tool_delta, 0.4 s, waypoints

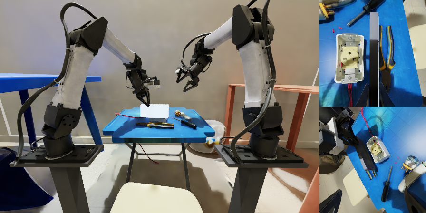R 123 50 636, -66 75 -10, 55 56 62, 91. L -64 145 597, 47 84 -27, -18 -21 -96, 13. Camera 247, 0 26 97, 100 0 0

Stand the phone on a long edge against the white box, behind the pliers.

R498500500500500500501 L503495502498501496487
